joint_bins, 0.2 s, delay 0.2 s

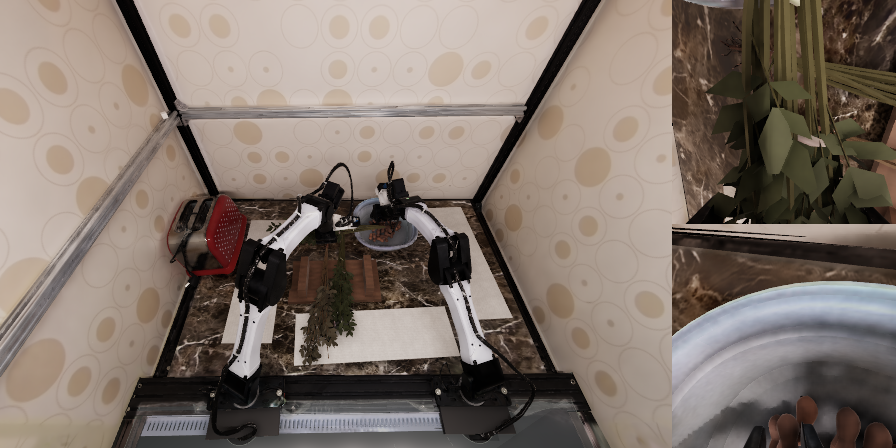R joints 15 153 137 -38 -15 7, 620 -102 51, 51 39 -77, 29 -92 -27, 21. L joints -29 126 114 -55 -8 60, 478 94 129, 40 -3 -92, -91 -9 -39, 70. Camera -127 67 896, 64 -1 -77, -1 -100 0

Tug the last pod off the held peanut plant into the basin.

128 122 125 121 128 127 95 128 128 128 128 128 128 84
